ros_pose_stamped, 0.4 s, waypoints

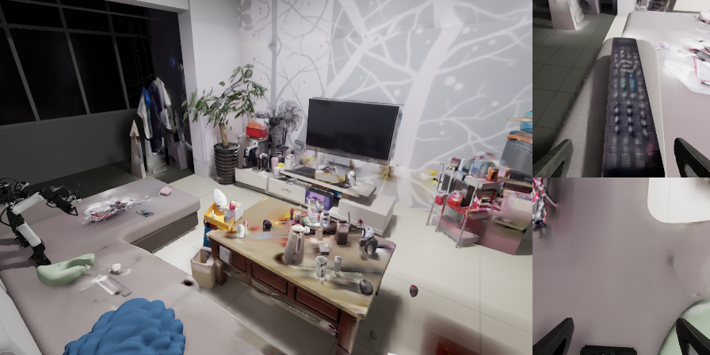R 276 -238 309, 45 3 -89, 4 -100 -1, 94. L 201 586 251, 89 14 -44, 16 -99 1, 89. Camera -233 -2478 1366, 73 55 -40, 60 -80 0
right_pose: {position: {x: 0.2757, y: -0.2378, z: 0.3094}, orientation: {x: -0.973, y: -0.017, z: -0.229, w: 0.009}}
right_gripper: {position: 0.0940}
left_pose: {position: {x: 0.2014, y: 0.5859, z: 0.2510}, orientation: {x: -0.846, y: -0.069, z: -0.527, w: 0.040}}
left_gripper: {position: 0.0889}

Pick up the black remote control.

left_pose: {position: {x: 0.2153, y: 0.5838, z: 0.2379}, orientation: {x: -0.848, y: -0.074, z: -0.524, w: 0.030}}
left_gripper: {position: 0.0884}
